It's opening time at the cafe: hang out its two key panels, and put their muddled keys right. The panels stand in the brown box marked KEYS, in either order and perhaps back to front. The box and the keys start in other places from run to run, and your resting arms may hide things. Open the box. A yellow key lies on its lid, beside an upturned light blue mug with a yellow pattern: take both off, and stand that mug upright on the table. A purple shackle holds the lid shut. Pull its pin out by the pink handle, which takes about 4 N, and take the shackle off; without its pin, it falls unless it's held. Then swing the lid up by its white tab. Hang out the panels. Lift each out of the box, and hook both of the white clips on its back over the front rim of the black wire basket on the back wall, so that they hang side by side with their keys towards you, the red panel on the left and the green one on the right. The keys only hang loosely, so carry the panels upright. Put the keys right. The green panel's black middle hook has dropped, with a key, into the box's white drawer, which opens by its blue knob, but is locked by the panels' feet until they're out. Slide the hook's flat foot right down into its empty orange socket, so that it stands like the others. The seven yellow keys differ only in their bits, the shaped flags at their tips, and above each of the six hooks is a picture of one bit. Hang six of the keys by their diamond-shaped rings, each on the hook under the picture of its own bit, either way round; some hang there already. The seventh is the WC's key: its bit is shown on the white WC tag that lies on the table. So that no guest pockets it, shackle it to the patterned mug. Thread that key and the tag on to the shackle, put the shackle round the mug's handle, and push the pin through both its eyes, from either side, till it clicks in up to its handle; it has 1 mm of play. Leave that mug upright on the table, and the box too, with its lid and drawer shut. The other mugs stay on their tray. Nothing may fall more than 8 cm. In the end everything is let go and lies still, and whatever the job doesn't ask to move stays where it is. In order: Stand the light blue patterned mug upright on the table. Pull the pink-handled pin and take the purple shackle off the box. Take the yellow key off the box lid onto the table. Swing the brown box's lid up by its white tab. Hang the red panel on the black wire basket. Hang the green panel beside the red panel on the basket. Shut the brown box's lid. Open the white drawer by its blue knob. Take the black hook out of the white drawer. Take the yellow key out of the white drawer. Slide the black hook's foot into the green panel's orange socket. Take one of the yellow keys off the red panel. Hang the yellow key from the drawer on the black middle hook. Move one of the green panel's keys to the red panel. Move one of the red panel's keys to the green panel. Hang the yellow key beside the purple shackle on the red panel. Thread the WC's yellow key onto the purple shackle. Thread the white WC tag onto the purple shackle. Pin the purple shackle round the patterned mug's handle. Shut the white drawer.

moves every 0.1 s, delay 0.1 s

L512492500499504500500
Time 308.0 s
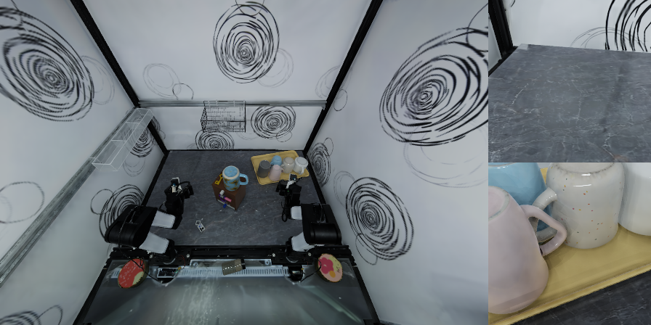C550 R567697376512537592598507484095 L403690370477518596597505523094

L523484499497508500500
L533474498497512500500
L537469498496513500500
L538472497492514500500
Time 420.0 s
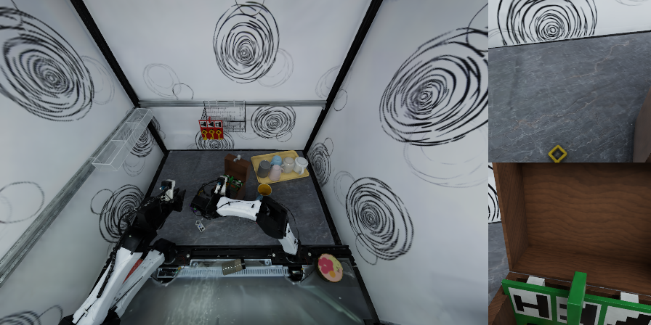C550 R477671357527523593596501472030 L424656340522533592597498477030

L502495505
L501494505
L500494503
L500494502
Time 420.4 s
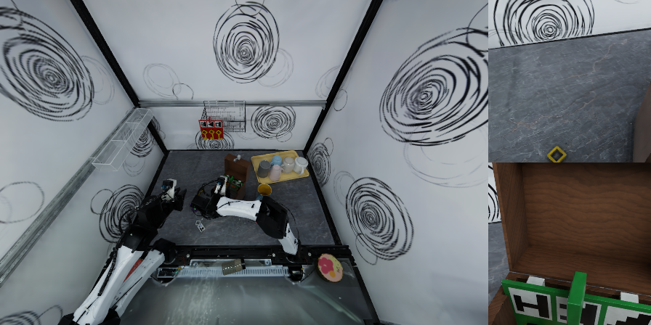C550 R477671357527523593596501472030 L424656341523533592597499476030

L500496500
L500497500
hold
hold
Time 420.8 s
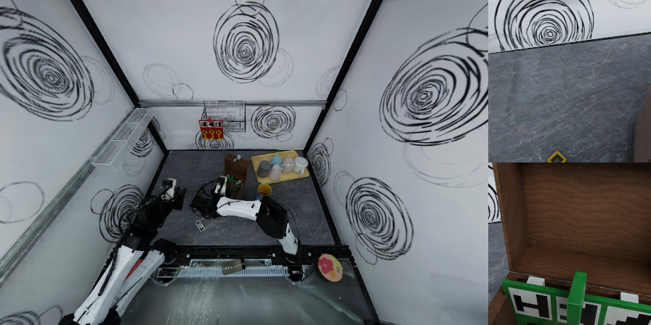C550 R477671357527523593596501472030 L424655342523532592597499476030

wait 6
R505504508499504501500
R510507516499507501500
R508506514499507500500
R511511517499508499500
R510513515499508498500
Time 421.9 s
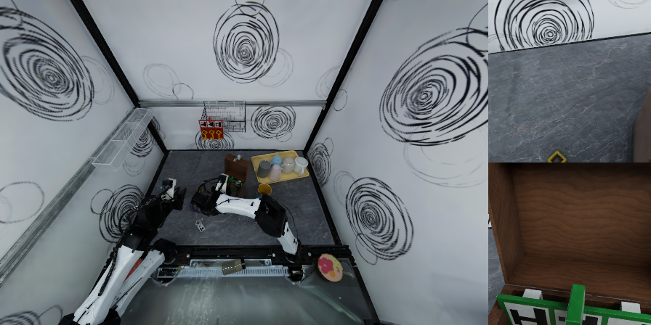C550 R478670360531524592594504467030 L424655342523532592597499476030

R509512513499507498500
R508510513499505498500
R508509511499503498500
R507507510
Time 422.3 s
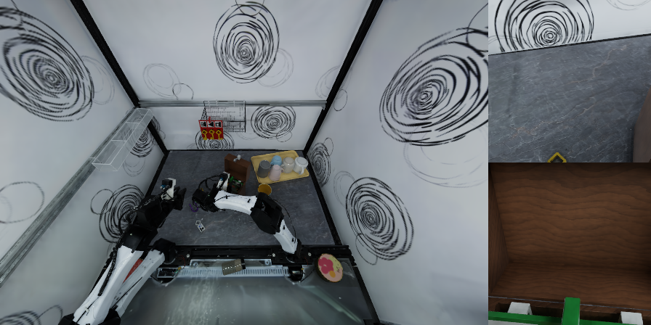C550 R480673364536524590592504462030 L424655342523531592597499476030

R506508510
R506508509499501497500
R506506510
R506504508
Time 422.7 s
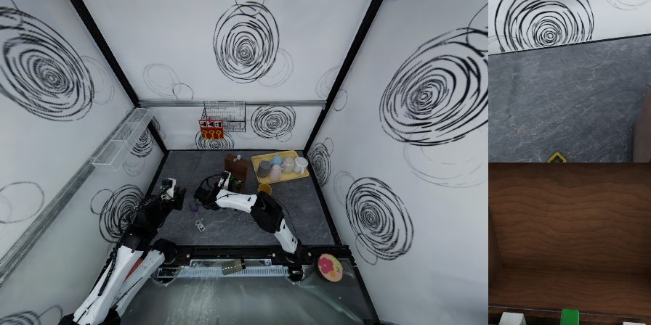C550 R481674367537524590592503461030 L424655342523531592597499476030

R505504505
R504502503
R504500502
R504500502
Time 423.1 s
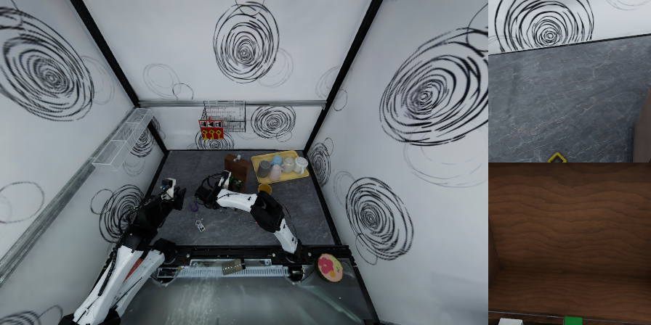C550 R481675368537524590592503461030 L424655342523531592597499476030

R505500502
R504500501
R503499501
R501498500
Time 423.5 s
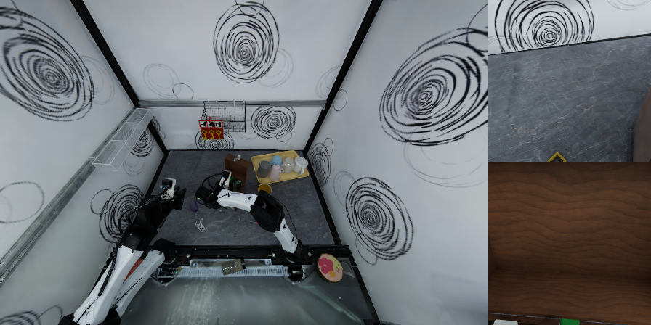C550 R482676369538524589592501461030 L424655342523531592597499476030

R501498500
R501498500
R501498500
R500497500
R500498500
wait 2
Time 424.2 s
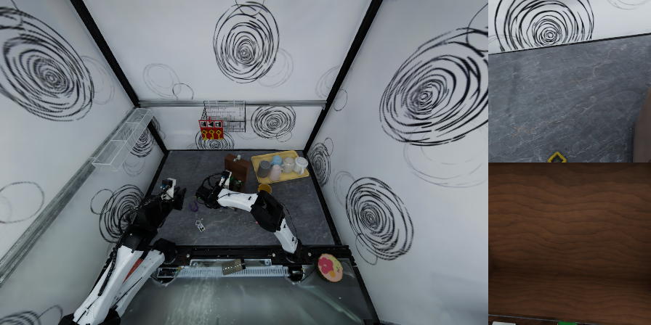C550 R482675369538524589592501461030 L424655341523531592597499476030

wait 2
R500500500500500500495
R500500500500500500495
R500500500500500500492
R500500500500500500492
R500500500500500500492
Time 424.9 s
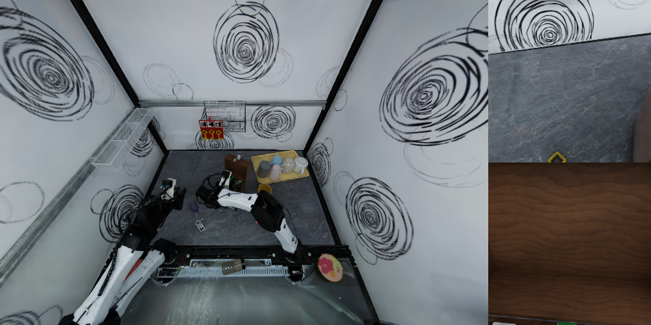C550 R482675369538524589592501461020 L424655341523531592597499476030

R500500500500500500492
R500500500500500500492
R500500500500500500494
R500500500500500500495
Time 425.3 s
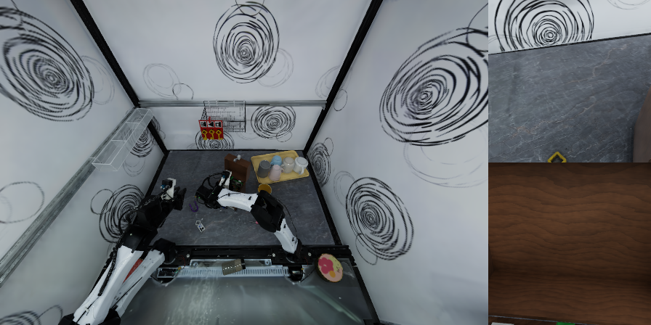C550 R482675369538524589592501461011 L424655341523531592597499476030

R500500499500500500495
R500500499500499500495
R500487499500499499506
R500473499
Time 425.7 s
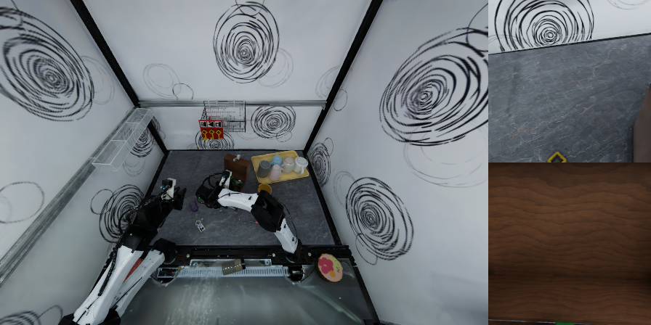C550 R482675369538524589592502461010 L424655341523531592597499476030

R499459499
R499444500
R500435500
R502431499504501501500
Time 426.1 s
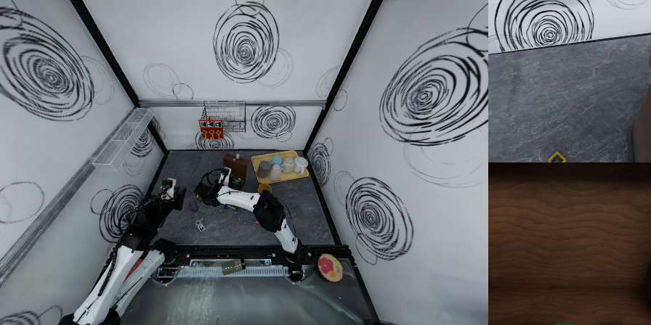C550 R482670369537528588592499461009 L424655341523531592597499476030

R503428498505501500500
R504428498506501500500
R505434498505501499500
R505441498505501498500
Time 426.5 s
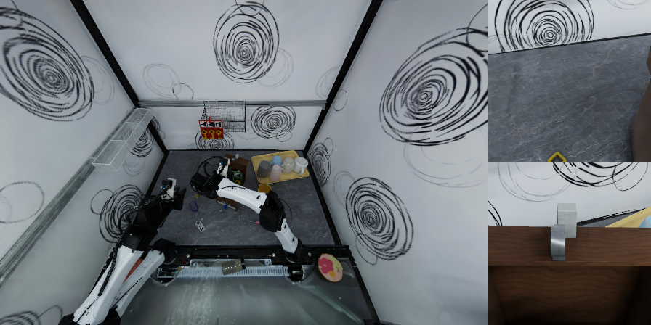C550 R481651369536529589592501462009 L424655341523531592597499476030

R499448493504499497500
R493460488503496494500
R491467483501493491500
R490467477500490491500
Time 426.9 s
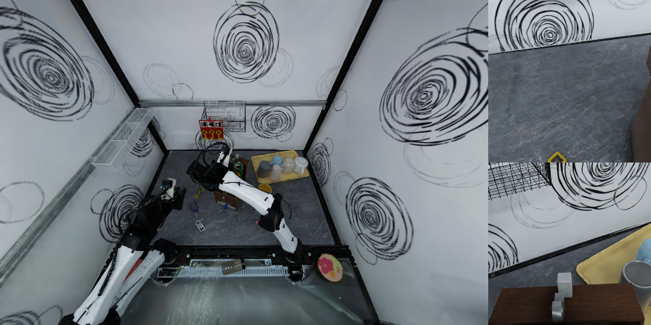C550 R482632367533528590593508464009 L424655341523531592597499476030

R499457477500489494500
R511448479499488497500
R523439486499488500500
R530429491500487503500
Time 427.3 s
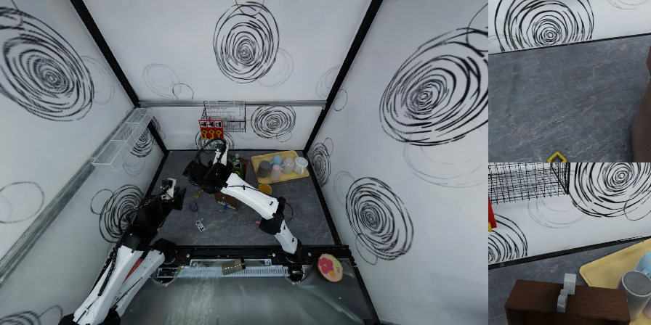C550 R482622361524529593597501475009 L424655341523531592597499476030

R523438508502487504500
R513454526503488502500
R501473535502490500500
R486487542502490500500
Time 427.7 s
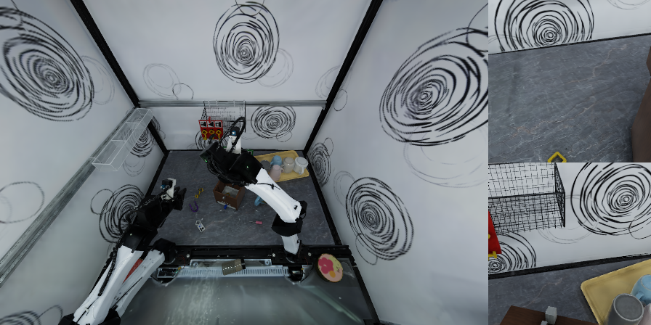C550 R493603362513530595599503485009 L424655341523531592597499476030

R478494545503490501500
R475497548504491502500
R475501551504492501500
R474503550505492502500
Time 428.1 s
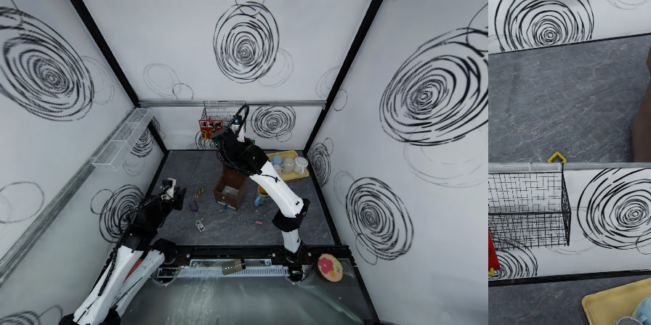C550 R494602374509530595600500491009 L424655341523531592597499476030

R475500544506492503500
R479494537507493505500
R481491526507495506500
R481493524507496506500
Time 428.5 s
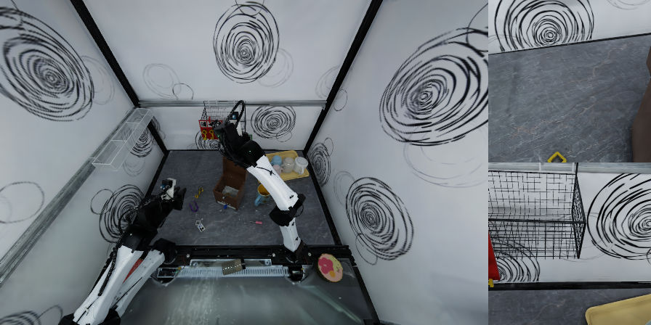C550 R491606386505531595600496496009 L424655341523531592597499476030

R483492522507496506500
R486489521507497507500
R487490521507497506500
R486492521507497506500
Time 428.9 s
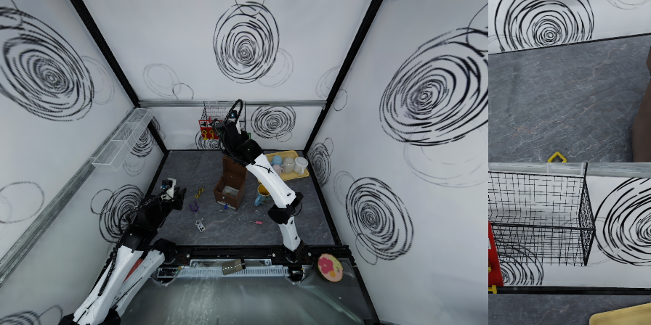C550 R490606390503530595600495498009 L424655341523531592597499476030

R486492519507497506500
R487492519507498506500
R487494519506498506500
R487495517506498506500
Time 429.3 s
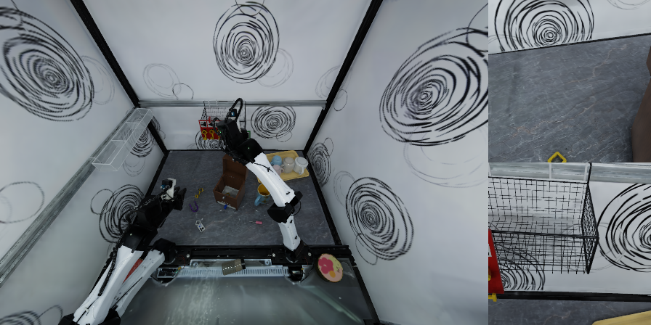C550 R490607392502529596600495499009 L424655341523531592597499476030

R487493515506498506500
R488489511506498507500
R489488510506499507500
R489488510506499507500
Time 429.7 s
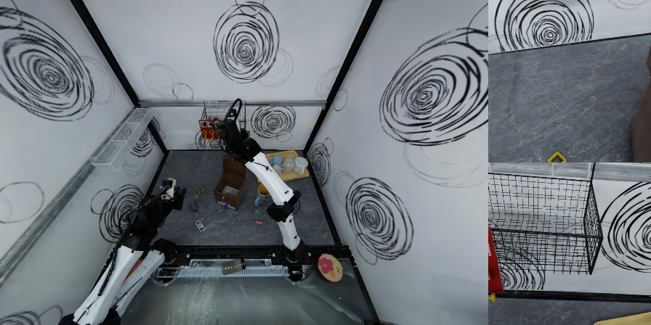C550 R489607394501529596600495500009 L424655341523531592597499476030

R490490509506499506500
R492493507505499505500
R494493506504499505500
R496493504503500504500
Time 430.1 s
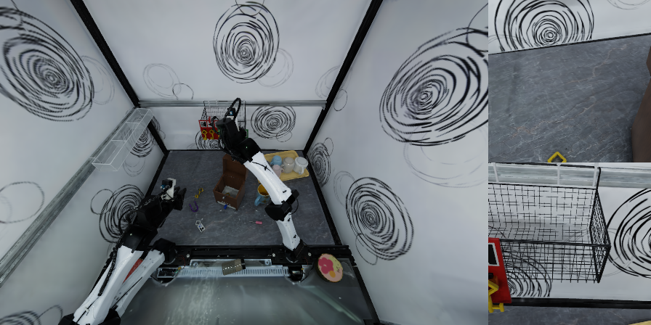C550 R487607395500527596600498501009 L424655341523531592597499476030

R499493502503500503500
R499495501
hold
R503496497
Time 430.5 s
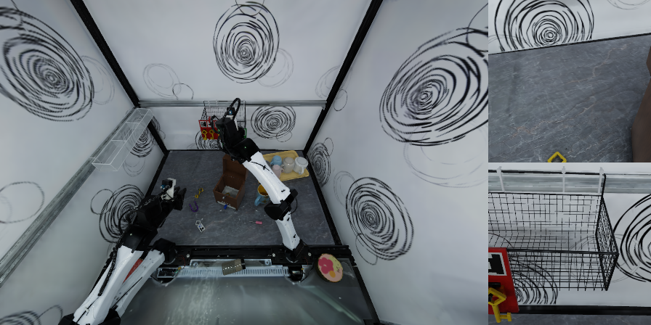C550 R485606397499525597600500501009 L424655341523531592597499476030

R503495497
R503496497
R503496497
R503496497
R503495497
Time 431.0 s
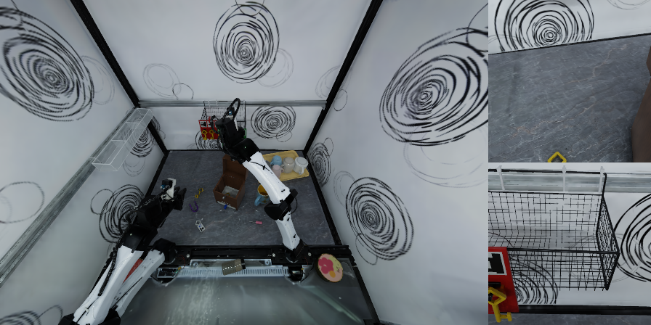C550 R485606397499525597600500501009 L424655341523531592597499476030

R503495497
R503496497
R502497498
hold
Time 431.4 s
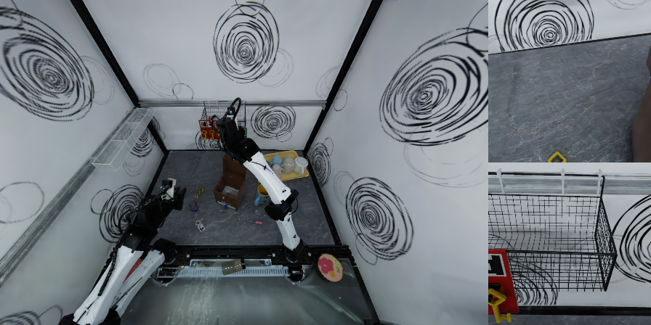C550 R486605396499524597600500501009 L424655341523531592597499476030

hold
hold
R500502514502500500500
R500504527505500500500
R499506540507500501500
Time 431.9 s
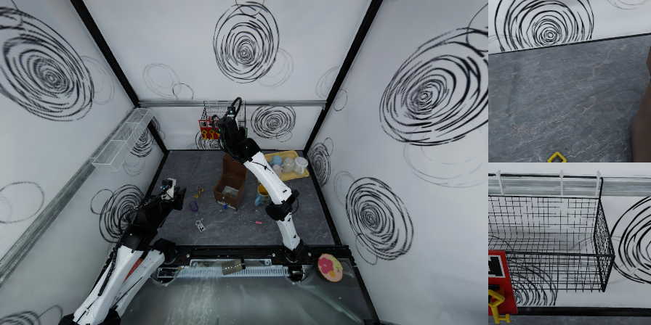C550 R487604397499523597600501501009 L424655341523531592597499476030

R496511549508499500500
R491512549509498500500
R485517549509497499500
R482519543508497499500
